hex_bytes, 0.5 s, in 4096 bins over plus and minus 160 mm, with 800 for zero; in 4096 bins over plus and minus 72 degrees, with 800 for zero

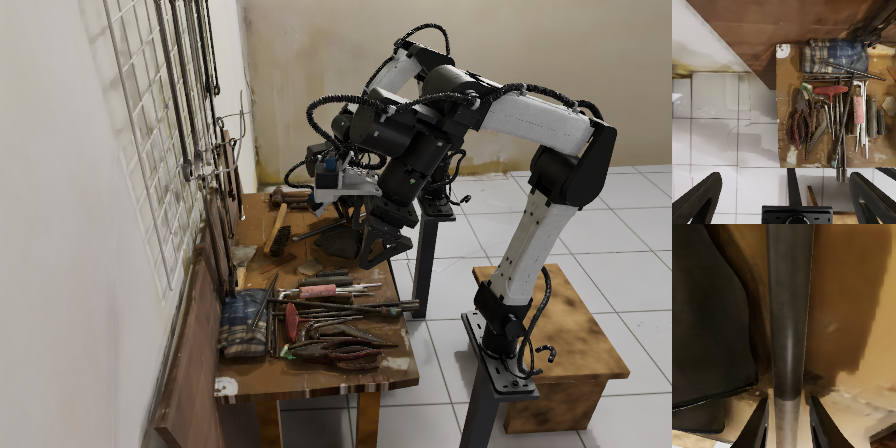R 28 724 1112, 0 100 0, -57 0 82, 30. L 40 441 610, -45 89 -3, -8 0 100, 94. Camera 737, 0 56 83, 100 0 0

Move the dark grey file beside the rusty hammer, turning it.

8028058077FE804801F38800800800800800800000
